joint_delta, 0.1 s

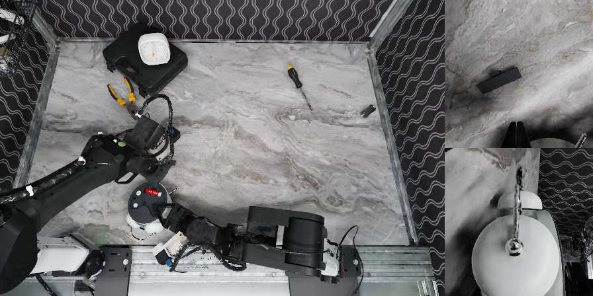R joints 79 119 33 66 16 -87, 130 127 48, 44 84 -31, 11 29 95, 53. L joints -32 87 50 -38 3 6, 250 139 59, 18 -18 -97, -62 -79 3, 4. Camera 0 -28 852, 37 -1 -93, 0 -100 1

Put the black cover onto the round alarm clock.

R500500500500500500460 L492528530540442353499
